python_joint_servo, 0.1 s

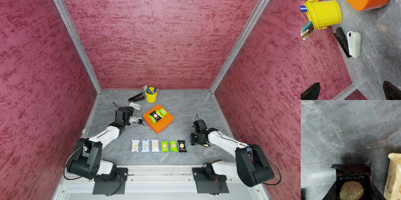R joints 14 74 30 -33 5 23, 216 -267 14, 24 -4 -97, -17 -99 0, 39. L joints -15 79 36 10 -3 98, 383 215 127, 82 -15 -55, -50 27 -82, 91. Camera -131 74 893, 64 -1 -77, -1 -100 1
right.servo_j([0.249, 1.287, 0.520, -0.581, 0.094, 0.409])
right.gripper.move(0.039)
left.servo_j([-0.258, 1.376, 0.629, 0.168, -0.060, 1.702])
left.gripper.move(0.091)

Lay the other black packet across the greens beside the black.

right.servo_j([0.246, 1.199, 0.642, -0.793, 0.094, 0.404])
right.gripper.move(0.037)
left.gripper.move(0.092)
